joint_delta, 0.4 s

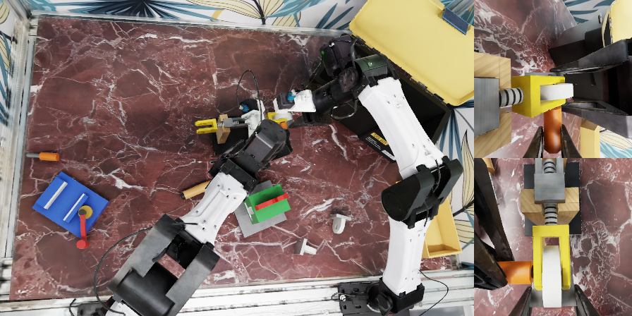R joints 17 140 133 -79 -26 -80, 445 -91 93, -8 45 -89, 99 13 -3, 40. L joints -40 112 68 12 9 -66, 396 -61 105, 53 -65 -54, 9 -59 80, 16. Camera 153 197 857, 23 -18 -96, -4 -98 17

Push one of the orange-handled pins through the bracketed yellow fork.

R500500500500501500460 L506512518487506505495
